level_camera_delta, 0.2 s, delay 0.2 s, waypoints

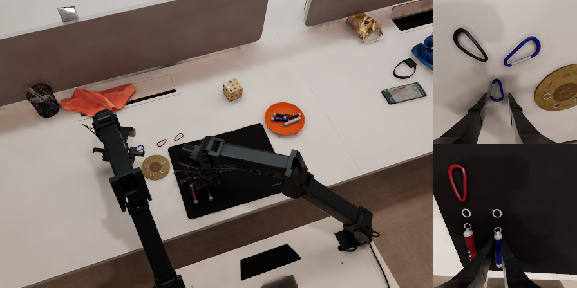R -30 1227 580, -6 100 6, 96 4 29, 12. L -321 1234 665, 2 100 0, 99 -2 -12, 34. Camera 1246, 0 86 52, 100 0 0

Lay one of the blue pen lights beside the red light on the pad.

R497497501502500501513 L497505501500500501482
